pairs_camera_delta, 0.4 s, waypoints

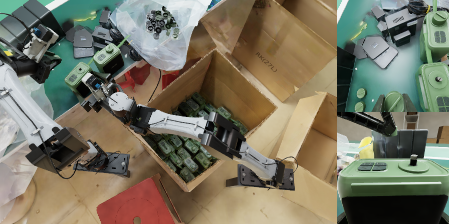R -275 -95 771, -80 -58 18, 60 -75 26, 89. L -339 -159 694, 35 -36 86, 77 64 -5, 23. Camera 1487, 0 -34 -94

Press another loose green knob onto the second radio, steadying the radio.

R: grip=-14 | L: position x=+43 y=+5 z=-16 rotation rx=-3.6 ry=+2.1 rz=-6.1 grip=-23
